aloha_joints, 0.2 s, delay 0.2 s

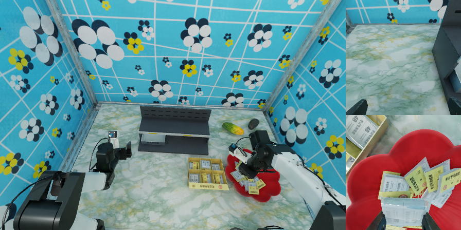R joints 3 81 56 -53 0 -41, 275 -291 91, 20 1 -98, 68 -72 13, 40. L joints -1 89 22 43 -2 -2, 388 304 82, 92 2 -40, 3 -100 1, 93. Camera -51 45 797, 67 0 -74, 3 -100 3
[-0.024, 1.550, 0.385, 0.755, -0.038, -0.033, 1.00, 0.054, 1.408, 0.979, -0.933, 0.000, -0.708, 0.43]

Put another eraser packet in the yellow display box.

[-0.024, 1.550, 0.385, 0.755, -0.038, -0.033, 1.00, 0.510, 1.670, 1.269, -1.209, 0.084, -0.859, 0.39]
